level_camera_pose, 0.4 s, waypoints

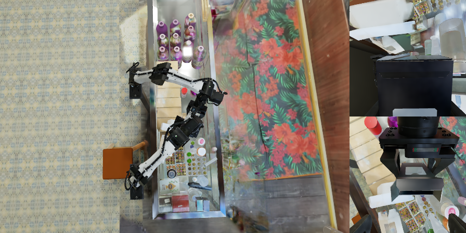R 75 1192 164, 19 89 41, 92 -1 -40, 86. L 106 1292 206, -31 65 -69, 92 1 -40, 59. Camera 1454, 0 99 16, 100 0 0
R519798291519589541592499460086 L527823301469565431592501460059

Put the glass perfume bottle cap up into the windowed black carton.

R522803294519589542591500459094 L526823302469565430592501460057
